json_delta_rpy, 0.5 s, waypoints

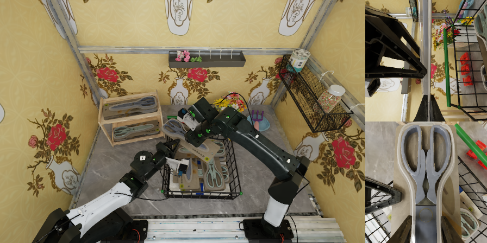R 294 20 274, 34 39 -86, 75 -66 0, 38. L 280 76 258, 75 -66 -1, -2 -1 -100, 3. Camera -127 57 884, 64 0 -77, -1 -100 0

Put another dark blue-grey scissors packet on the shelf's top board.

{"right": {"position": {"x": -0.7, "y": -0.5, "z": 0.1}, "rotation": {"roll": -0.1, "pitch": 0.2, "yaw": 0.1}, "grip": 0.00}, "left": {"position": {"x": 1.8, "y": -1.5, "z": 2.4}, "rotation": {"roll": 0.2, "pitch": 0.3, "yaw": 0.0}, "grip": 0.00}}
